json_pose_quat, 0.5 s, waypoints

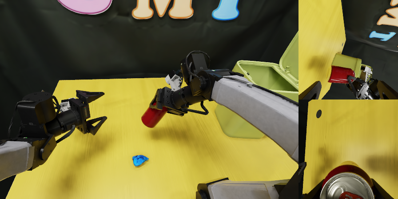R 299 -131 180, 46 44 -77, 3 -88 -48, 65. L 311 73 187, 62 -77 -18, 28 0 96, 91. Camera -76 2 568, 72 -18 -67, -16 -98 8
{"right": {"position": [0.299, -0.131, 0.180], "rotation": [0.246, -0.940, 0.043, -0.232], "gripper": 0.065}, "left": {"position": [0.311, 0.073, 0.187], "rotation": [0.623, 0.692, 0.334, 0.145], "gripper": 0.091}}

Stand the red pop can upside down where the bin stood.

{"right": {"position": [0.342, -0.073, 0.207], "rotation": [0.521, -0.813, 0.190, -0.180], "gripper": 0.062}, "left": {"rotation": [0.625, 0.690, 0.333, 0.148]}}
